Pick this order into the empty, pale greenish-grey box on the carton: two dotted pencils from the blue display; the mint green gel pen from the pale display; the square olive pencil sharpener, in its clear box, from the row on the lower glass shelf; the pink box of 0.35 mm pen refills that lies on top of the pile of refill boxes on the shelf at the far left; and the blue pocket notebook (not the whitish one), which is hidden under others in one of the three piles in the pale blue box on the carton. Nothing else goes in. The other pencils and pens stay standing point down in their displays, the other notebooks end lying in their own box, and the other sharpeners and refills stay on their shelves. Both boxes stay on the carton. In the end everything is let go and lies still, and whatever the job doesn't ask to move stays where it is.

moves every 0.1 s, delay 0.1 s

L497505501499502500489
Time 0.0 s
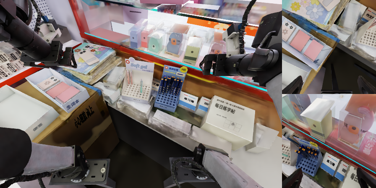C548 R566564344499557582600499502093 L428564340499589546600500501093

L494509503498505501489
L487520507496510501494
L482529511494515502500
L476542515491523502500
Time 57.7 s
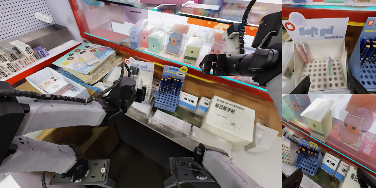C548 R566564344499557582600499502093 L496603355530534589595501467065

L508509517503500497490
L507506519504499496490
L508500523505499496490
L510494526505500495490
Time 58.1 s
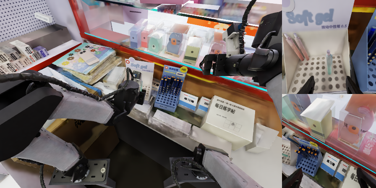C548 R566564344499557582600499502093 L497611359529537588595502468050

L511486527506500495490
L512483526506500495490
L509484518505501496490
L506487512504501497490
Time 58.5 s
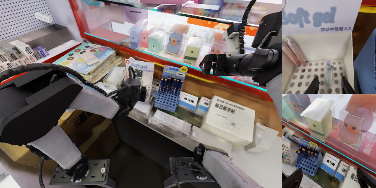C548 R566564344499557582600499502093 L500611365530535589595500468035

L503489508504500498492
L503489507504500498500
L503489507504500498500
L502490506503500498500
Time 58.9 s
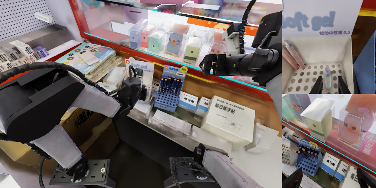C548 R566564344499557582600499502093 L500610365530533589595499468028

L501493505
L501497503
hold
hold
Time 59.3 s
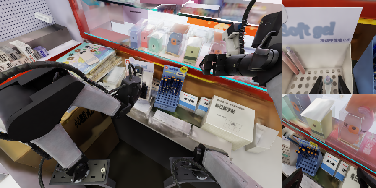C548 R566564344499557582600499502093 L501608367531531590595499468028

hold
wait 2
L499500500500500500494
L497500500500500500494
L497501500500500500488
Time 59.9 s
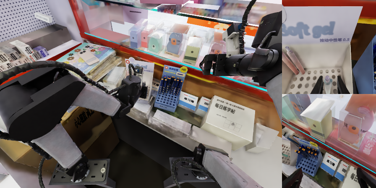C548 R566564344499557582600499502093 L501608367531531590595499468024

L498500500500500500488
L499493499500500500490
L499486499500500500493
L499473499500500500494
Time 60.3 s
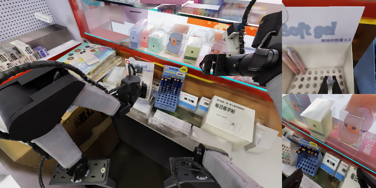C548 R566564344499557582600499502093 L500608367531531590595499468009

L498462498500500500495
L498456497500500500495
L497459496499500501495
L495468493497500503504
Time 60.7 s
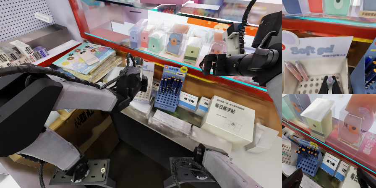C548 R566564344499557582600499502093 L501593368532527591595497468009

L494475491496500504500
L488477486494499504500
L483477481493499504500
L471479476491496505500
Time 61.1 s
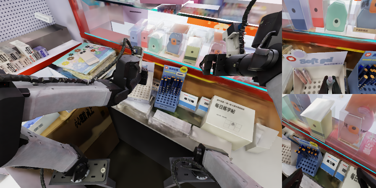C548 R566564344499557582600499502093 L500584366531529591595498468009

L460483473488494505500
L443492477483488504500
L430498481478484503500
L418505484473479502500
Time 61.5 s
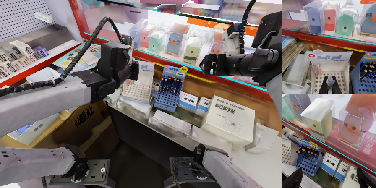C548 R566564344499557582600499502093 L484573361522537590597497478009

L412508484470477501500
L411512480468476499500
L412514476467477498500
L415517471467477496500
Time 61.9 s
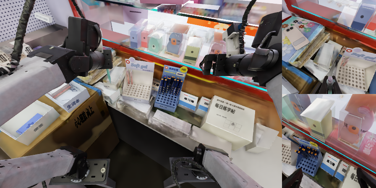C548 R566564344499557582600499502093 L453569361497556583600494508009

L418519468467477494500
L421520463468476491500
L423518461470476489500
L426517458472476488500
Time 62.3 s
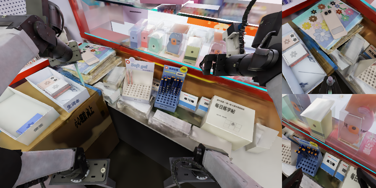C548 R566564344499557582600499502093 L422570356479576561591493540009

L429517456473476487500
L432517453475476485500
L434516452477476484500
L441518452479477483500
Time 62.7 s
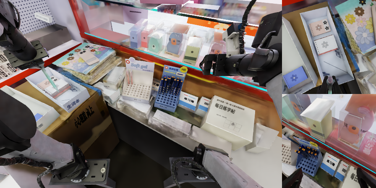C548 R566564344499557582600499502093 L392572346473589537573494568009

L449519453481478482500
L464527459483481481500
L474532465485484480500
L487542473487487477500
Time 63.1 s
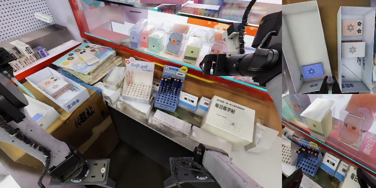C548 R566564344499557582600499502093 L372579336480596518554496584009

L494548480489489476500
L504553486492491475500
L510554491494493475500
L516555494495495475500
